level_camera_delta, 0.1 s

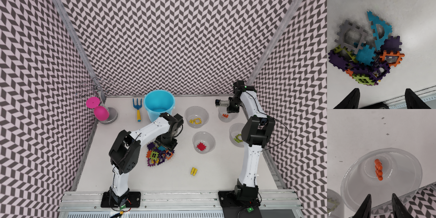R 441 782 612, 4 98 22, 23 -22 95, 31. L 1 795 347, -6 99 -11, 84 -1 -55, 67. Camera 892, -1 78 63, 100 1 0

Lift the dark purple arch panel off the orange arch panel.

R499459496500501500501 L500500500500500500501
